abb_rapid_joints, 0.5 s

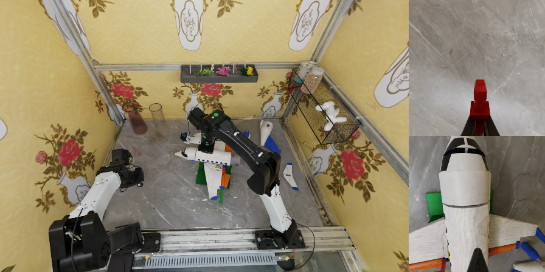R joints 43 127 137 -87 6 -36, 352 3 210, 24 8 -97, 95 -20 22, 0. L joints 9 71 43 -43 4 -9, 255 332 94, 34 -3 -94, 28 -95 13, 9. Camera -109 17 849, 64 -1 -77, -2 -100 0
T_ROB_R: MoveAbsJ [43.4,127.2,137.3,-87.0,6.0,-36.5], vmax, fine, tool0;
T_ROB_R: g_MoveTo 0.0;
T_ROB_L: MoveAbsJ [9.0,71.0,43.1,-43.3,4.3,-9.1], vmax, fine, tool0;
T_ROB_L: g_MoveTo 9.2;

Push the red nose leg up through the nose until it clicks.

T_ROB_R: MoveAbsJ [43.5,126.9,136.6,-87.2,6.3,-36.2], vmax, fine, tool0;
T_ROB_L: MoveAbsJ [-14.1,54.1,29.7,-28.0,-6.3,-22.7], vmax, fine, tool0;
T_ROB_L: g_MoveTo 0.0;
